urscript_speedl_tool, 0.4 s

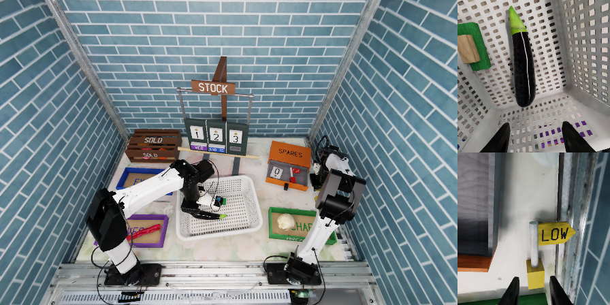R 439 833 474, 14 99 -1, 99 -14 -5, 31. L -128 765 345, 5 100 -7, -15 -6 -99, 55. Camera 893, 0 76 64, 100 -1 0

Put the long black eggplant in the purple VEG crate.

speedl(in_tool([0.000, 0.000, 0.003, 0.00, -0.01, -0.01]), a=5) # right
rq_move(171) # right
speedl(in_tool([0.049, -0.007, 0.050, -0.01, -0.07, 0.03]), a=5) # left
rq_move(104) # left
